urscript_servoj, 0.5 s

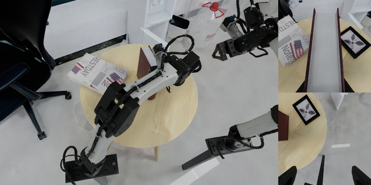R joints 3 85 98 -79 -6 -10, 318 -275 286, 40 12 -91, 26 -97 -2, 94. L joints -58 113 102 -62 -43 -65, 325 4 194, 69 19 -70, 23 -97 -3, 42. Camera -136 211 879, 46 -16 -87, -18 -98 8
servoj([0.0560, 1.4816, 1.7113, -1.3807, -0.1079, -0.1830]) # right
rq_move(0) # right
servoj([-1.0150, 1.9798, 1.7772, -1.0896, -0.7586, -1.1263]) # left
rq_move(142) # left

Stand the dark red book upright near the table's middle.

servoj([-1.0148, 1.9772, 1.7728, -1.0861, -0.7589, -1.1270]) # left
rq_move(39) # left
